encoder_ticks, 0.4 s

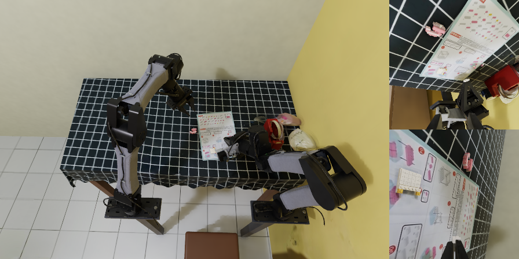R joints 25 80 19 28 -17 -92, 283 -86 60, 59 61 -53, 50 25 83, 3. L joints -19 117 112 -82 32 -59, 351 71 167, -14 -49 -86, 66 -70 29, 28. Camera -174 30 879, 52 2 -85, 3 -100 -1
2333,2964,2260,2368,1849,1004,3,1837,3383,3323,1111,2408,1381,28

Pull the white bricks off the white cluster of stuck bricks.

2285,3132,2198,2756,1663,887,1,1781,3462,3357,1104,2483,1230,28
